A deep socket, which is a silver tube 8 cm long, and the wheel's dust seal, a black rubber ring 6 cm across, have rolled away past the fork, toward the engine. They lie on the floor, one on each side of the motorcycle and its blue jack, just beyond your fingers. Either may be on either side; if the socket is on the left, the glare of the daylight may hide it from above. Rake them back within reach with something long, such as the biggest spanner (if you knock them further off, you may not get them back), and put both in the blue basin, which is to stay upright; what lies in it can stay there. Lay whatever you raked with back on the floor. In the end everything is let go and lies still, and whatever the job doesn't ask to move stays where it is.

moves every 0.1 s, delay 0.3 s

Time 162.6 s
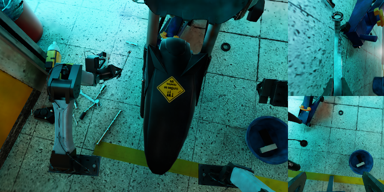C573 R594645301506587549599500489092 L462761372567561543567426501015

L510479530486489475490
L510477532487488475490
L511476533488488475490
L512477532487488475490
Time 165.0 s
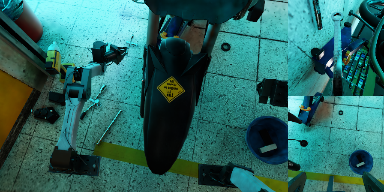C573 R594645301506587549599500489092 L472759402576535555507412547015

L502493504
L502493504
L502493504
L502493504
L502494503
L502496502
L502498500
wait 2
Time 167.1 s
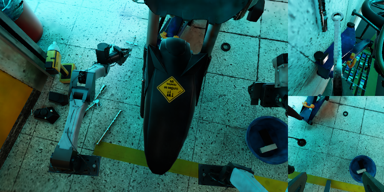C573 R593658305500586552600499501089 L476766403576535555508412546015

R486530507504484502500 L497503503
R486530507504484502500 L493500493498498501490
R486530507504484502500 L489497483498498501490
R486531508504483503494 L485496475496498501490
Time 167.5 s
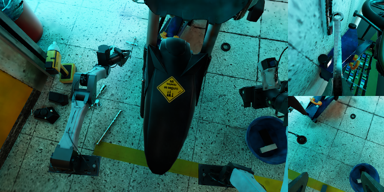C573 R590668308493584553599499514086 L476770403576534555508411545015

R486533508503483503494 L483494473494498501490
R486535508502483503495 L482495471493498500490
R487535507502483503500 L480495470493498500490
R487534507503483504500 L478494469493498500490
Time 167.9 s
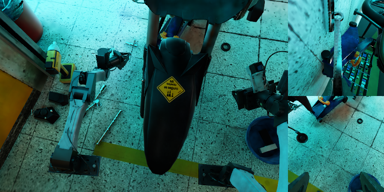C573 R587680312484582556595498530082 L475770398576535555509411544015

R487534507503484504500 L477494469493499500490
R487534506503484504500 L476493469494500500490
R487534506502484504500 L475493469494502500490
R487534506502484504495 L475494469494503500490
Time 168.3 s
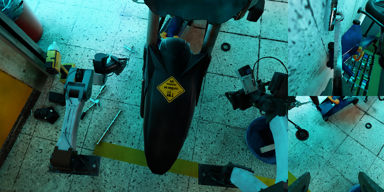C573 R584691316475580555590499544079 L471769388575538554510413548015

R487534506503484504495 L474493469494504500490
R486534505503483505495 L475493468494504500490
R485534505502483505500 L475493467494505499490
R485534505503483505500 L476493467494505499490
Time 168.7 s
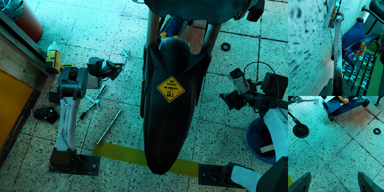C573 R581703319466578552583499556076 L465768379576541550512415551015

R485533505503483505500 L477493466494505500490
R484532505503483505500 L477493465495505500490
R485531506504483505500 L477493465495506500490
R486528510505483505494 L477493464495506500490
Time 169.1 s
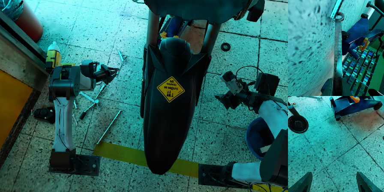C573 R579714322457577547574500567073 L458766371579543544515417554015

R487526513506483505494 L477493464496506500490
R487524516507483505495 L478492464496505501490
R486525516507483505500 L478490465497505501490
R485525515507483506500 L485479475498503501490
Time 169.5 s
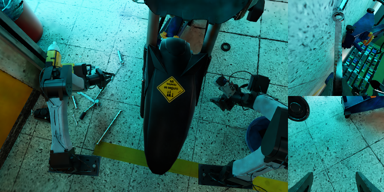C573 R576728323448575539564504577069 L451765363581545537519420556015

R484526515507483506500 L490469486
R484526514507483506500 L496459495
R484527513507483506500 L497451503504501501490
R484527513506483506495 L499457504509507504490
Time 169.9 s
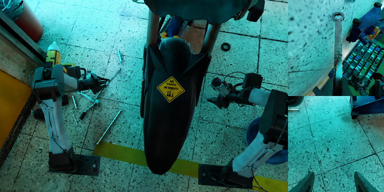C573 R574738326440573533552505585066 L446763354583548530523424560015

R484528511505483506495 L501469501513512507490
R484529510505483506495 L502483499518517510490
R484529510505483507500 L502489501522519512490
R484529510505484507500 L503489504524520512490
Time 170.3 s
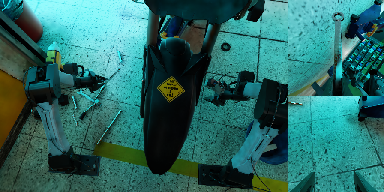C573 R571749331433570525539504592062 L446754352582550526526425561015

R485529510506484507500 L504490504525521512490
R484529510505484507500 L502492504524521512490
R485530510505484507500 L501494504524520512490
R485531510505484507494 L500495504524520512490
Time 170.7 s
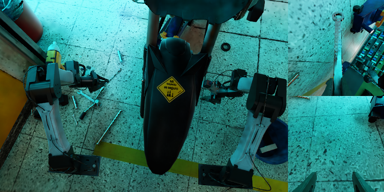C573 R568760334428567515524505597059 L446755350581556519544422545015

R485531510505485507494 L499496502523520512490
R485530509506486507500 L499497502522520512490
R485529508505486507500 L498497503523519512490
R488518505505490506500 L498497503523519512490
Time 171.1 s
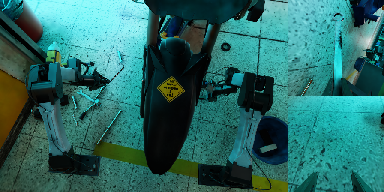C573 R566771337423564503509506599055 L447756350577562515559422520015

R491509503506494504500 L498497502523518512490
R493501501504497504500 L499497502524518511490
R494499501502499504500 L499497499523517511490
R493499501502499504500 L500496496522517511490
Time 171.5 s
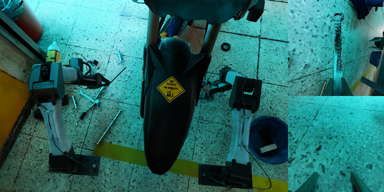C573 R563780339421562495497504600054 L446759351572568513570428493015

R493499499500500504500 L500495496523516511490
R493499499500500504500 L501493498524516510490
R493500499500500503500 L501491499524515510490
R493500499500500503500 L501491499524514510490
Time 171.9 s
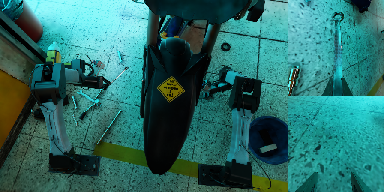C573 R563780339421562495495502600054 L446763351566573517573441466015

R493500499500500504500 L501491498524514509490
R493500499500500504500 L500491498524513509490
R493500499500500503500 L500492498524513509490
R493500499500500503500 L500493497524512508490
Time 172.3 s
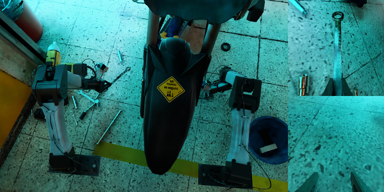C573 R563780339421562495495502600054 L446765351562574526572460444015

R493500499500500503500 L501496495523512508490
R493500499500500503500 L506503493517509506490
R493500499500500503500 L511511489511507504490
R493500499500500503500 L513517485505505503490
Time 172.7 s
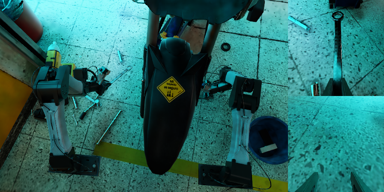C573 R563780339421561495495502600054 L446765352560571538568481429015

R493500499500500503500 L511517482499503501490
R494500499500500503500 L508513485
R496500499 L507509489
R498501498 L507508491
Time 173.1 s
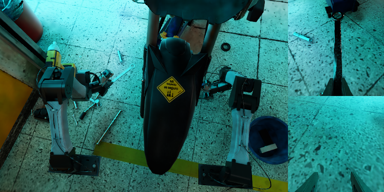C573 R563779339421561495495502600054 L449766354560565546562500421015

R499502498 L507508492
R499502498 L506507494
R499502498 L505505496
R500502498 L503502498
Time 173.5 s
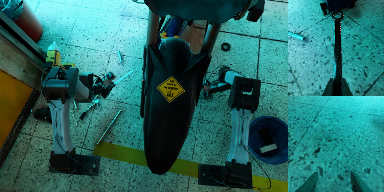C573 R562779340420560495495501600054 L452770352560566545560500420015

R500503498 L501499498
R500503498 L500499498
R500503498 L500499498
R500502498 L500499498
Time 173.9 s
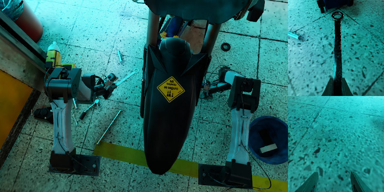C573 R562779340420560495495501600054 L453771351560567544560499420015

R500502498 L500499498
R500502499 L500499498
R500502499 L500499497
R500502499 L500499497
L500499497
L500499497
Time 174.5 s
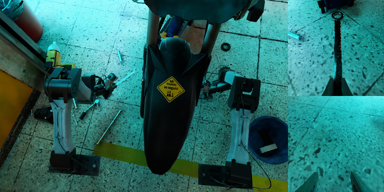C573 R562779339420560495495501600054 L453771352560567545561499420015

L500499497
L500500497
L500500496
L500500496
L500500496
L500500496
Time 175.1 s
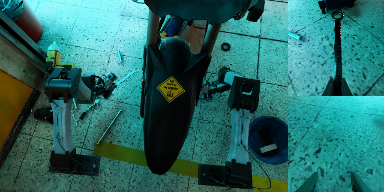C573 R561780339420559495495502600054 L453771352560566545561499421015

L500501496
L500500497
L500500498
L500500498
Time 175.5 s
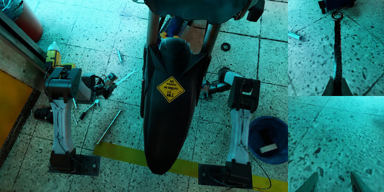C573 R561780339420559495495501600054 L453771352560566545561499421015

L511501495500503500490
L521502493500506500490
L531504490500509500490
L535506489500511500490
L534507491500511500490
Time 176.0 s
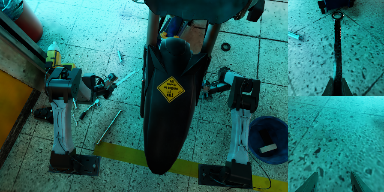C573 R561780339420559495495501600054 L453771352560566545561499421015

L534506494501511499490
L535505495501511499490
L536505494500512499490
L537505492500513499490
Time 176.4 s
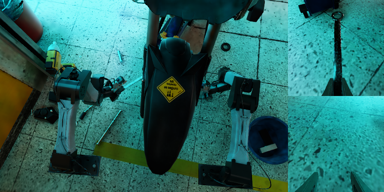C573 R561780339420559495495501600054 L466773347565567537551499414015

L537504493501513499490
L537504492501513498490
L537504492501513498490
L537505491501513498490
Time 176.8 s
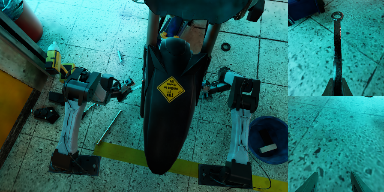C573 R561780339420559495495501600054 L477774345568567530541498409015

L537505492501513498490
L537506492500513499490
L537506492500513499490
L537507492501513499490
